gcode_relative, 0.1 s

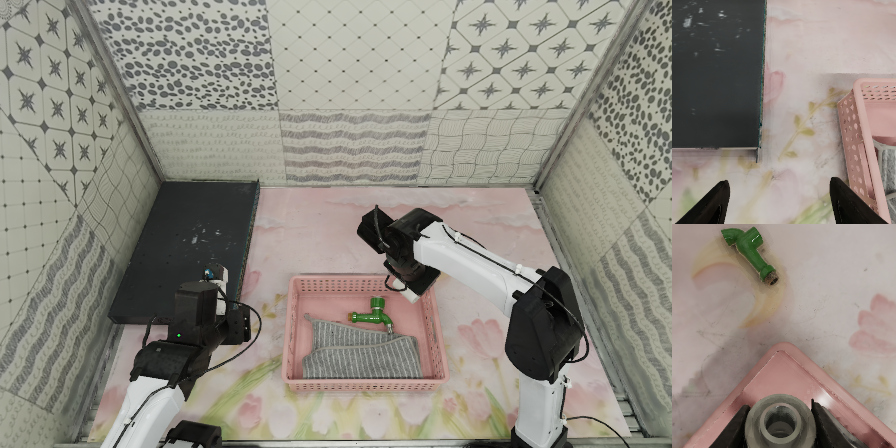R 338 -127 135, 27 -35 -90, -75 -66 3, 42. L 249 274 147, 68 -7 -73, -1 -100 8, 70. Camera -117 65 886, 63 -1 -78, -1 -100 1

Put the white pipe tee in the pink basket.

T1 G91 G1 X-4.4 Y5.9 Z-6.9 A-0.6 B-0.3 C0.4 S0.0
T2 G91 G1 X0.0 Y0.0 Z0.0 A0.0 B0.0 C0.0 S70.5
